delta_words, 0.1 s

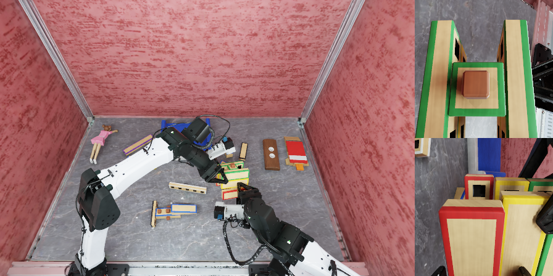R 113 709 347, -26 42 87, -2 -90 43, 56. L 52 683 395, 69 70 -17, 23 -44 -87, 62. Camera 893, 0 77 64, 100 0 0

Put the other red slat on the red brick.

R left 2 up 1 near 1 tipaway 0 open 1 L left 1 up 3 away 5 tipaway 1 ccw 1 tipright 1 close 41
